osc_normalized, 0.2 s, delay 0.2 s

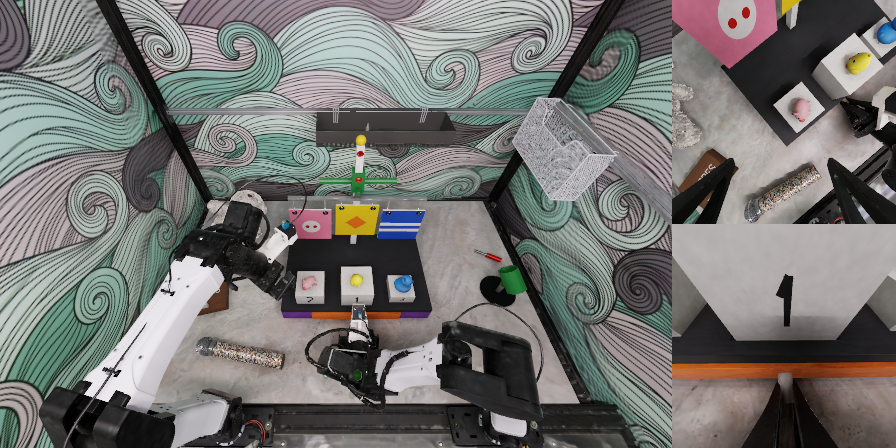R 233 2 23, 88 -1 -47, -1 -100 0, 14. L 285 199 213, 34 -29 -89, -64 -77 0, 96. Camera -55 59 792, 65 0 -76, 0 -100 0

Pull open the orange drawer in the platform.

[-0.108, -0.008, -0.001, 0.002, 0.117, -0.001, 0.82, 0.000, 0.000, 0.000, 0.000, 0.000, 0.000, -0.99]
